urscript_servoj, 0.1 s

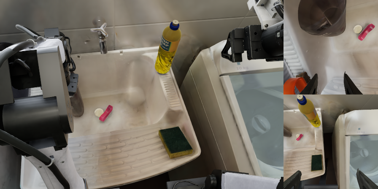R joints -12 77 99 -85 -5 -12, 273 -224 567, 48 -1 -88, 1 -100 2, 92. L joints 7 112 73 -44 -7 13, 369 247 270, 10 14 -99, -9 -98 -15, 43. Camera -18 92 902, 49 -16 -86, -13 -99 11
servoj([-0.2181, 1.3364, 1.7316, -1.4748, -0.0842, -0.2081]) # right
rq_move(0) # right
servoj([0.1204, 1.9558, 1.2671, -0.7735, -0.1164, 0.2292]) # left
rq_move(136) # left

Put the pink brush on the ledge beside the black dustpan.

servoj([0.0779, 1.9359, 1.1322, -0.6385, -0.0766, 0.2775]) # left
rq_move(134) # left
